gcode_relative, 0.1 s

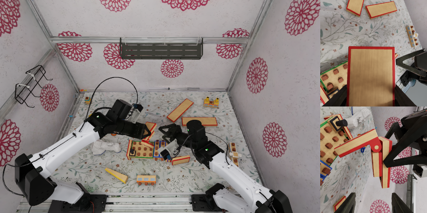R 251 -70 225, 48 80 -36, 23 28 93, 55. L 259 20 223, 23 -60 -76, -46 -76 46, 63. Camera -130 -65 890, 63 1 -77, 0 -100 -1

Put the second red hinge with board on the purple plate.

T1 G91 G1 X0.0 Y0.0 Z0.0 A0.0 B0.0 C0.0 S56.3
T2 G91 G1 X-1.4 Y-0.1 Z-2.6 A0.5 B-0.8 C-2.1 S21.8
